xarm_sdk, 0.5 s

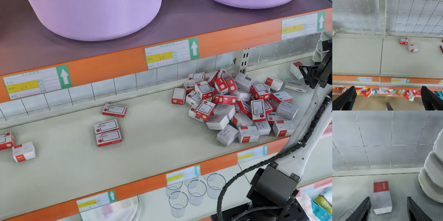R 387 -710 53, 95 -6 -31, -6 -100 1, 54. L 109 354 239, 85 0 -53, 2 -100 4, 93. Camera -244 3 737, 64 -22 -73, -33 -94 0
right.set_servo_cartesian([387.3, -710.0, 52.8, 178.3, -72.0, -2.0])
right.set_gripper_position(488)
left.set_servo_cartesian([109.2, 354.0, 238.6, 175.7, -58.1, 5.0])
left.set_gripper_position(850)

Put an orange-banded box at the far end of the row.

right.set_servo_cartesian([389.9, -703.8, 49.6, 179.9, -72.0, -2.0])
right.set_gripper_position(479)
left.set_servo_cartesian([109.2, 354.1, 238.6, 175.7, -58.1, 5.0])
